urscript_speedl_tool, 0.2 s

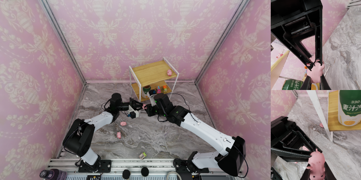R 66 660 393, -53 65 54, 84 33 43, 23. L 44 670 412, 99 7 7, -3 89 -46, 15. Camera 906, -1 77 63, 100 1 0

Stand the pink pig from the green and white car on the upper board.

speedl(in_tool([0.000, 0.002, -0.001, -0.01, 0.00, 0.01]), a=5) # right
rq_move(255) # right
speedl(in_tool([-0.004, -0.005, -0.005, 0.03, 0.00, 0.03]), a=5) # left
rq_move(135) # left
